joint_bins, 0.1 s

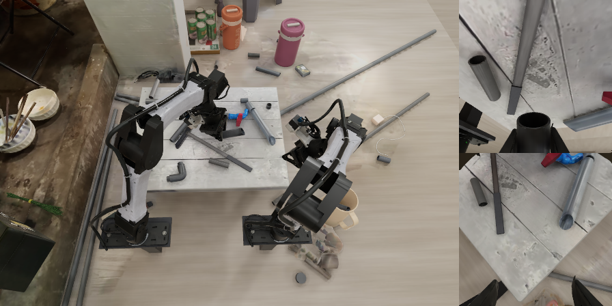R joints -38 78 55 -68 -39 -80, 233 -277 417, 39 50 -77, 70 -71 -11, 69. L joints -33 120 102 -68 19 -104, 321 -46 378, -12 -31 -94, 94 -34 -1, 27. Camera -178 -49 1177, 47 -3 -88, -3 -100 2

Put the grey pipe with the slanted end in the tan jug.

138 128 132 127 125 129 194 128 128 128 128 128 128 37
